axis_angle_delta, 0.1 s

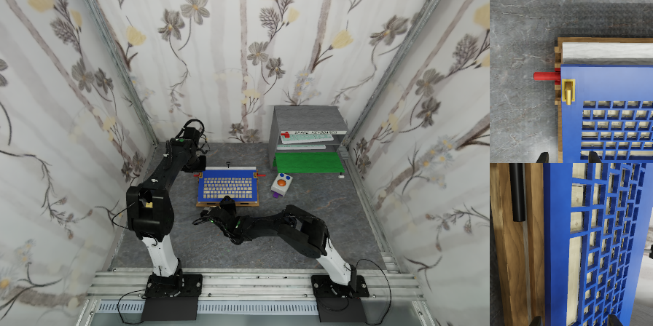R 326 128 55, 88 15 -44, 44 6 90, 39. L 426 262 162, 33 0 -94, 2 -100 1, 25. Camera -107 61 878, 63 -1 -78, 0 -100 2

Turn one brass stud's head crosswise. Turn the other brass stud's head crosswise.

right position: -0.6 -0.6 0.7; rotation: -0.45 -0.38 -0.81 0.9; gripper: 4.0
left position: 0.0 0.0 0.0; gripper: 2.5
